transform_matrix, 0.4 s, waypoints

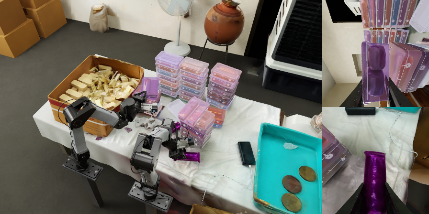R 250 -281 75, 22 -61 -76, -94 -35 1, 42. L 440 38 221, 100 0 -2, -2 2 -100, 41. Camera -462 -466 1200, 63 28 -72, 41 -91 0
right matrix: 0.275 -0.937 0.217 0.250 -0.714 -0.350 -0.607 -0.281 0.644 0.012 -0.765 0.075; gripper: 0.042
left matrix: -0.003 -0.018 1.000 0.440 -1.000 0.015 -0.002 0.038 -0.015 -1.000 -0.018 0.221; gripper: 0.041

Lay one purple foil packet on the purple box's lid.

right matrix: 0.488 -0.753 0.442 0.188 -0.568 -0.658 -0.494 -0.333 0.663 -0.010 -0.749 0.085; gripper: 0.036
left matrix: -0.230 0.009 0.973 0.393 -0.973 -0.003 -0.230 -0.032 0.001 -1.000 0.010 0.285; gripper: 0.030
